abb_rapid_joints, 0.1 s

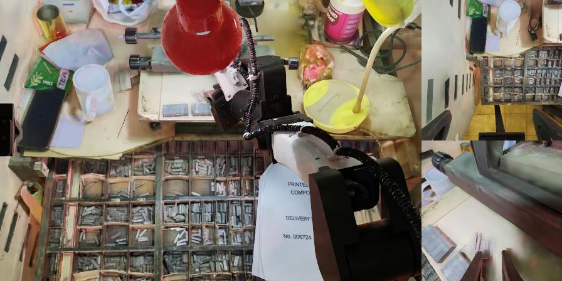R joints 12 103 60 10 -24 -15, 464 -60 138, 67 56 -50, 64 -77 0, 22. L joints 12 77 98 -85 5 11, 273 271 310, 45 0 -89, 0 -100 0, 94. Camera -36 -48 824, 49 -1 -87, -1 -100 0
T_ROB_R: MoveAbsJ [12.3,102.6,60.1,9.6,-23.6,-14.6], vmax, fine, tool0;
T_ROB_R: g_MoveTo 21.7;
T_ROB_L: MoveAbsJ [11.9,77.3,98.2,-84.6,5.2,10.6], vmax, fine, tool0;
T_ROB_L: g_MoveTo 93.9;

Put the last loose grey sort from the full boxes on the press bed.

T_ROB_R: MoveAbsJ [12.7,96.6,58.5,9.2,-23.9,-13.9], vmax, fine, tool0;
T_ROB_R: g_MoveTo 21.8;
T_ROB_L: g_MoveTo 94.0;
